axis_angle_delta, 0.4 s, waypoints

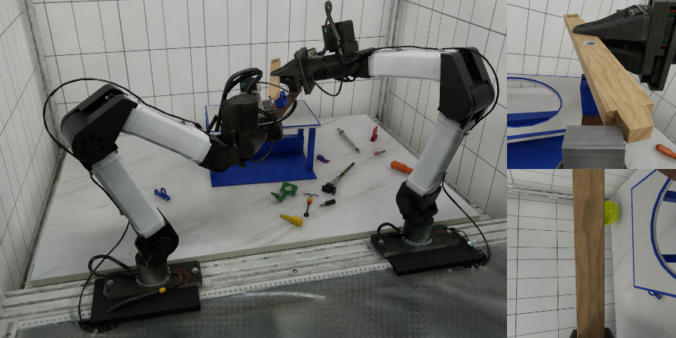R 344 -49 320, 56 78 -27, -2 -32 -95, 12. L 217 -1 269, 85 -53 0, -51 -81 27, 24. Camera -759 259 685, 85 -19 -49, -22 -98 0

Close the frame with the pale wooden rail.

right position: -0.1 -0.2 -0.3; rotation: -0.44 0.78 0.44 0.9; gripper: 0.0
left position: 0.5 0.5 -0.3; rotation: 0.23 -0.01 0.97 2.3; gripper: 0.0
